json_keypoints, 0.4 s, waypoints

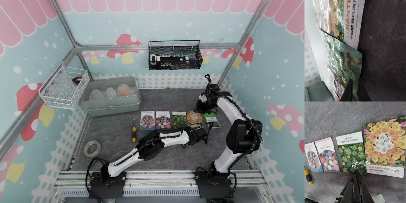R 384 -255 152, 25 35 -90, -18 -90 -40, 11. L 307 -176 23, 72 2 -69, -69 -5 -72, 10. Camera -123 55 881, 63 -1 -78, -1 -100 1
{"right": {"points": [353.7, -296.8, 260.8, 387.0, -241.0, 158.7, 381.3, -269.1, 146.2]}, "left": {"points": [220.1, -178.1, 106.1, 296.2, -176.3, 12.1, 316.8, -174.9, 33.6]}}

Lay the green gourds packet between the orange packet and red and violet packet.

{"right": {"points": [353.6, -296.8, 260.8, 387.1, -240.6, 158.9, 381.1, -269.6, 146.1]}, "left": {"points": [217.2, -175.3, 96.8, 293.9, -168.9, 3.4, 315.4, -168.2, 26.5]}}
